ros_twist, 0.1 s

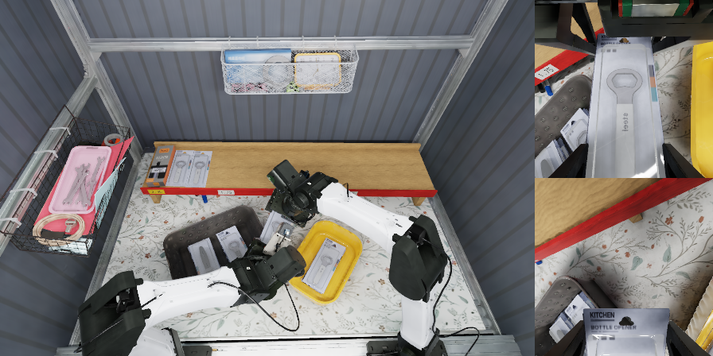R 363 2 143, 35 20 -91, -35 -88 -33, 67. L 253 47 138, 78 -8 -62, -35 -87 -34, 67. Camera -107 54 902, 62 -1 -78, -2 -100 -1

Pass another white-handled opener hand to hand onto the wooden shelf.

right_twist: {linear: {x: 0.000, y: 0.000, z: 0.000}, angular: {x: 0.00, y: 0.00, z: 0.00}}
right_gripper: {position: 0.058}
left_twist: {linear: {x: 0.000, y: 0.000, z: 0.000}, angular: {x: 0.00, y: 0.00, z: 0.00}}
left_gripper: {position: 0.054}
